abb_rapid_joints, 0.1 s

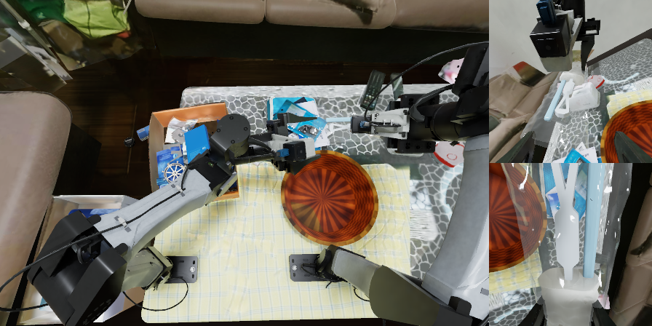R joints -20 82 99 -82 -11 -109, 290 -302 306, 45 4 -89, 89 0 45, 39. L joints -41 89 52 36 38 32, 270 -149 292, 18 -98 -2, -84 -15 -52, 78. Camera 54 1 736, 34 -1 -94, -1 -100 1
T_ROB_R: MoveAbsJ [-20.4,81.5,98.7,-82.5,-11.2,-108.8], vmax, fine, tool0;
T_ROB_R: g_MoveTo 39.3;
T_ROB_L: MoveAbsJ [-41.2,89.0,51.8,36.0,38.0,32.2], vmax, fine, tool0;
T_ROB_L: g_MoveTo 78.3;

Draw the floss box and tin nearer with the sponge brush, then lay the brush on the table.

T_ROB_R: MoveAbsJ [-17.9,78.8,97.1,-82.5,-11.8,-111.2], vmax, fine, tool0;
T_ROB_R: g_MoveTo 0.0;
T_ROB_L: g_MoveTo 78.4;
